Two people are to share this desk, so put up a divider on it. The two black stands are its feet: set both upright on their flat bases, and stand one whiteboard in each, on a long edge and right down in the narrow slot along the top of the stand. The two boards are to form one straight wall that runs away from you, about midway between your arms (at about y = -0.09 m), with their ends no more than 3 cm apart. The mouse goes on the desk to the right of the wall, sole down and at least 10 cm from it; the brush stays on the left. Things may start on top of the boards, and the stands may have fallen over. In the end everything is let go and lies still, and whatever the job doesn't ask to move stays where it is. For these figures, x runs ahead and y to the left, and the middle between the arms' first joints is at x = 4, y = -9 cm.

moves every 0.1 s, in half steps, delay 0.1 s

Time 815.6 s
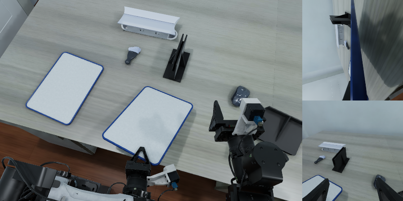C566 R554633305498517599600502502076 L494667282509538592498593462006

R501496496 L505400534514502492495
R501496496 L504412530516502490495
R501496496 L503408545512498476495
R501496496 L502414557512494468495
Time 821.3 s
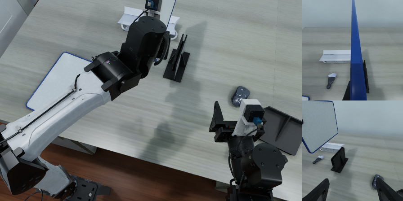C566 R555632304500516599600501500076 L506619357525537589596499473006

L502504500
L502504500
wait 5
L521504501500504500495
L542508504500506500495
L559514505502508500495
L566518506502508500495
L549522504502506500495
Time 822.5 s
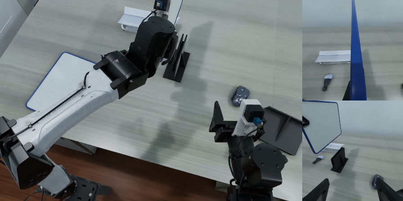C566 R555632304500516599600501500076 L514622357528538588595499470006

L532518502
L516514500
L510516499505500497495
L508526500
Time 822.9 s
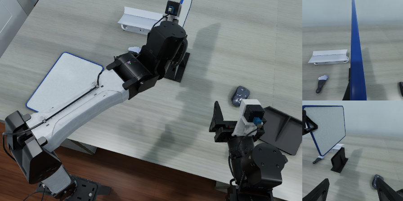C566 R555632304500516599600501500076 L519624358531536588595498467006

L506540499
L506542499
L506540499
L502532500
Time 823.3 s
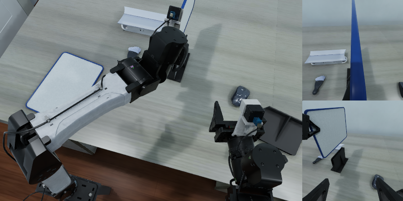C566 R555632304500516599600501500076 L520628357532536588594498466006

L500532500
L498532500
L498532500
L500536500
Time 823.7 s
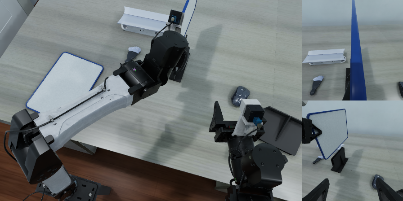C566 R555632304500516599600501500076 L521630357532536588594498466006

L500536500
L500536500
L498532500
L496526501
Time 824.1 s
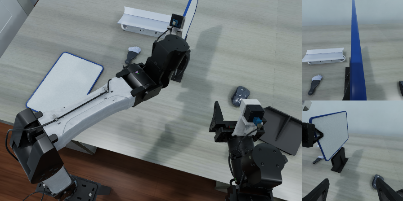C566 R555632304500516599600501500076 L522633357532536588594498466006

L494520501
L492518500
L492518500
L492516500
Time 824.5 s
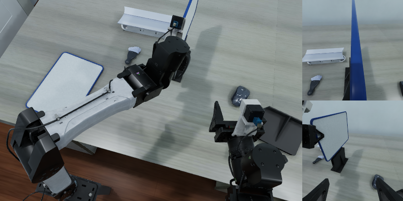C566 R555632304500516599600501500076 L522634357532536588594499467006

L496510499
hold
hold
hold
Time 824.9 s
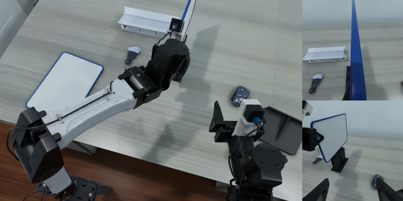C566 R555632304500516599600501500076 L521636357530536588595500468006

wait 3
L500504498
L501508498
L501510498
L501510496
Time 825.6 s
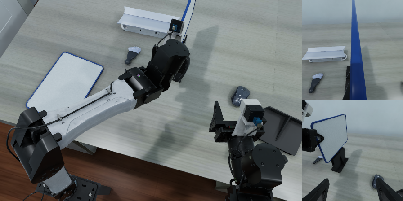C566 R555632304500516599600501500076 L521637357530536588595500468006

L501504498
hold
L500494500
L500492502
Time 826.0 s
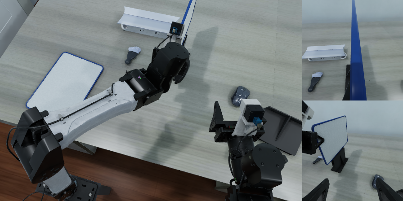C566 R555632304500516599600501500076 L521638356530537588595500468006

L500494500
L500494500
L500500500
L500504500
L500508500
L500514500
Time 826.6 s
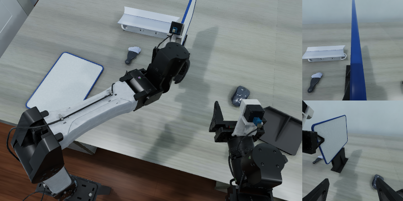C566 R555632304500516599600501500076 L521638356530536588595499468006

L500516500
L500516500
L500510500
L502506501
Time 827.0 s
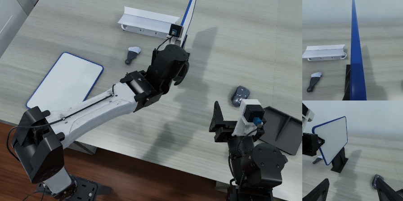C566 R555632304500516599600501500076 L521640356530536588595499468006

L502504501
L502504501
L502504500
L500506500
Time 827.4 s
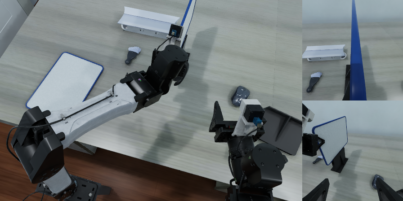C566 R555632304500516599600501500076 L521640356530535588595499468006

L500506500
L500506500
L500506500
L500506500
L500504500
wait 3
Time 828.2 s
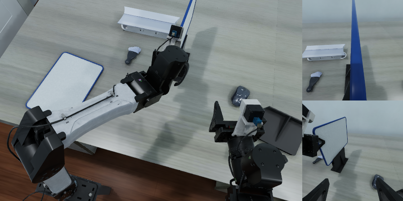C566 R555632304500516599600501500076 L521641356530536588595499468006

hold
R516510504492496492500 L500508502
R531520507484490486500 L501516504498498500495
R550530508476484477500 L502524508
R556530510470478473500 L502528508496498501495
R550528510469470469494 L500528508
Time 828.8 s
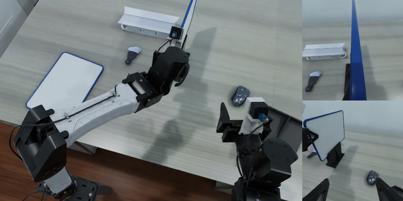C566 R564638306500528596600494502076 L522644357530537588595500468006

R543528507467464467494 L498524507
R540530504467462467493 L500522506498500500495
R542534504465462468500 L501520506
R546538501465464468494 L501520506
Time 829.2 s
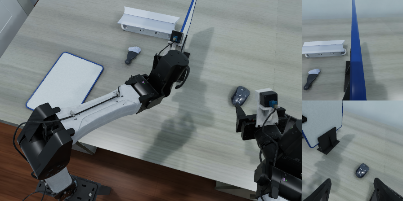C566 R574643309494545589597481516068 L522648357529539588595500468006

R547540498465466468495 L501522504
R549540498463466470494 L501514504
R550542495463468470500 L501510504
R555542496463468470495 L500510502
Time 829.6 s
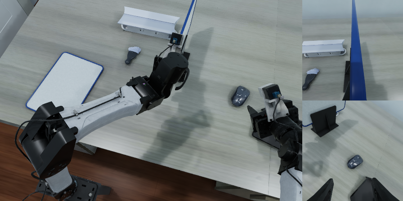C566 R584649311491561579590471533061 L522650357529538588595500469006

R556544492461470471500 L500510502
R560546491459472469494 L500510502496502501539
R562546490459474469495 L500510502496502501539
R563548488457474470494 L498514500495502503527
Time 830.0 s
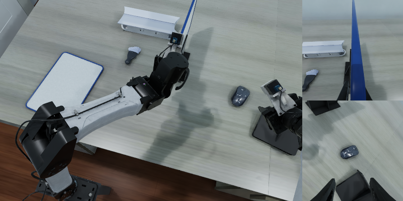C566 R594655314492575566579464550054 L523648358530535589595498469043

R566548485457474470500 L496520499493502506500
R568548483456476472494 L487516474493502506500
R567550481456476472500 L481510449493500506500
R567550481454476473494 L463506427491498504500
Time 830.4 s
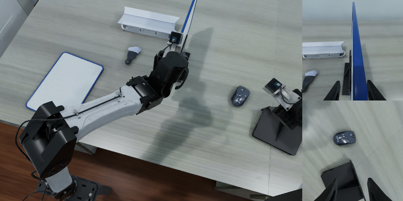C566 R605662316498586551566463565047 L522651357530538588595498469044

R567550481454476473500 L449482416492494500500
R558542477459480476495 L429476434490486494500
R549538475462484481500 L410488457485478491500
R539530474467486484500 L405512475480474493500
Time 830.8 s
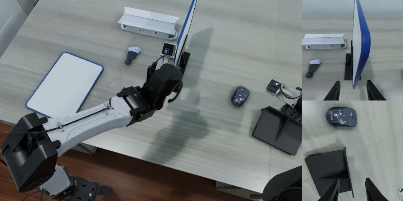C566 R615668317507593536554466577041 L515649346529541587595494471044

R531524477472488489500 L396530481476472496500
R523524478475490492500 L392534480474470496500
R519522479478492495500 L397530477476472496500
R512516481481494499500 L398526475476472494496
